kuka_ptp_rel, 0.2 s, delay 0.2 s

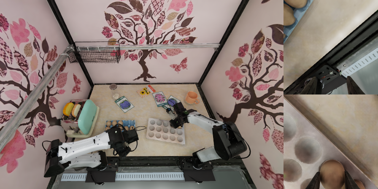R joints 19 84 45 -35 -4 -14, 264 -199 50, 21 15 -96, 56 -83 0, 39. L joints -68 63 49 -76 1 -23, 54 165 120, -1 1 -100, -70 -71 0, 50. Camera -131 43 888, 64 0 -77, -1 -100 -1

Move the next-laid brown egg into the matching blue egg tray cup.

R: PTP_REL {A1 0.69, A2 -7.02, A3 -0.96, A4 0.02, A5 -0.09, A6 0.21}
R: GRIP(34.2)
L: GRIP(49.3)
